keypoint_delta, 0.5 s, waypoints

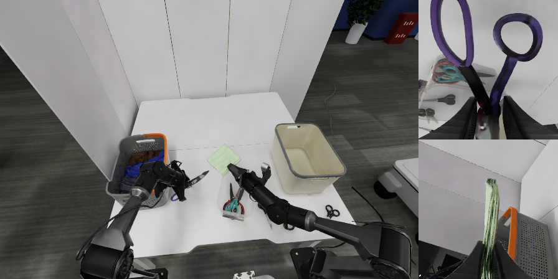R 73 596 412, -62 3 78, 26 95 18, 6. L -110 689 400, 38 88 29, -29 -18 94, 24. Camera 936, -2 73 69, 100 3 0

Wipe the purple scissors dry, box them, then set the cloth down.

R507499506508506507506494505 L550507517505510466476506510
